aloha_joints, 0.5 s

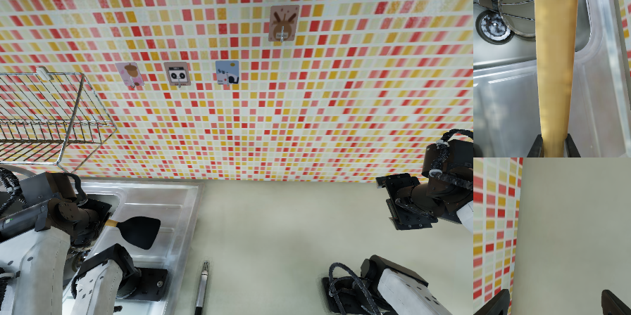R joints -25 45 42 -55 0 61, 188 -397 155, 48 -22 -85, -88 -14 -46, 80. L joints 39 27 30 -59 -2 -43, 122 415 118, 41 38 -83, 91 -20 36, 17. Camera -80 -4 565, 73 6 -68, 5 -100 -3
[0.676, 0.475, 0.531, -1.038, -0.037, -0.756, 0.18, -0.438, 0.782, 0.725, -0.960, 0.001, 1.056, 0.85]

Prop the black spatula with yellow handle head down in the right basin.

[1.029, 0.631, 0.535, -0.760, 0.025, -0.514, 0.00, -0.438, 0.782, 0.725, -0.960, 0.001, 1.056, 0.85]
